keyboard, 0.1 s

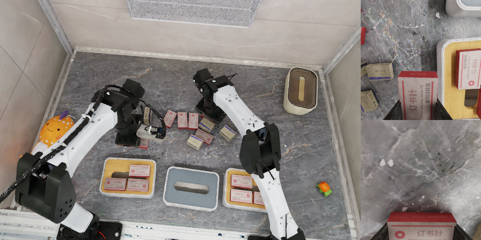R 141 903 474, 8 99 10, 79 -1 -62, 67. L -128 785 320, 14 99 -1, -11 1 -99, 37. Camera 917, 2 89 45, 100 -2 0

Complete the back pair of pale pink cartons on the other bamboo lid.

R> r2 x15 L> x16
